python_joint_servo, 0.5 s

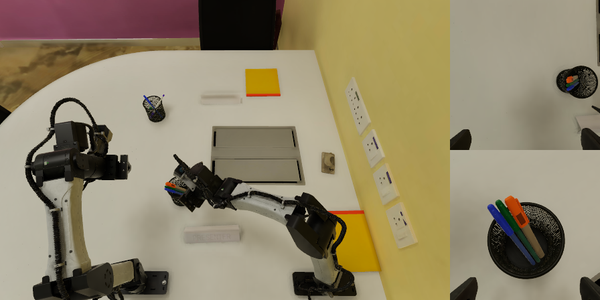R joints 57 115 86 -17 -1 0, 290 148 125, 36 59 -72, 85 -52 -1, 90. L joints 13 77 98 -84 7 11, 276 351 314, 47 -2 -88, 0 -100 2, 94. Camera -91 5 975, 54 1 -84, 1 -100 -1
right.servo_j([1.000, 2.008, 1.501, -0.304, -0.020, -0.008])
right.gripper.move(0.090)
left.servo_j([0.225, 1.346, 1.715, -1.466, 0.126, 0.191])
left.gripper.move(0.094)

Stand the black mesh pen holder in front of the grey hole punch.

right.servo_j([1.015, 2.275, 1.691, -0.227, 0.004, 0.004])
